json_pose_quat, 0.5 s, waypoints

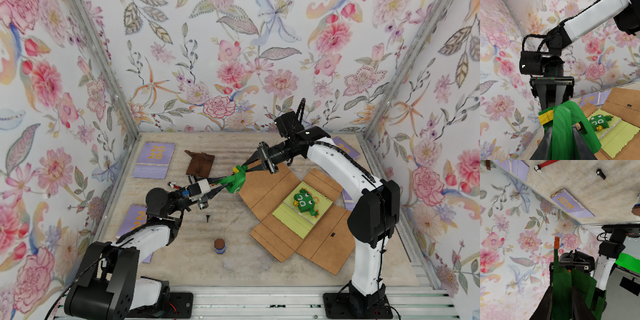R 343 40 261, -15 88 -46, -81 -37 -45, 16. L 271 106 288, 31 -93 20, -81 -37 -46, 17. Camera -136 65 878, 64 -1 -77, 0 -100 1
{"right": {"position": [0.343, 0.040, 0.261], "rotation": [0.429, -0.774, 0.358, 0.296], "gripper": 0.016}, "left": {"position": [0.271, 0.106, 0.288], "rotation": [0.286, 0.409, -0.481, 0.721], "gripper": 0.017}}

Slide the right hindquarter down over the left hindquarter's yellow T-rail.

{"right": {"position": [0.333, 0.040, 0.262], "rotation": [0.421, -0.774, 0.356, 0.312], "gripper": 0.000}, "left": {"position": [0.296, 0.124, 0.294], "rotation": [0.268, 0.431, -0.456, 0.731], "gripper": 0.000}}
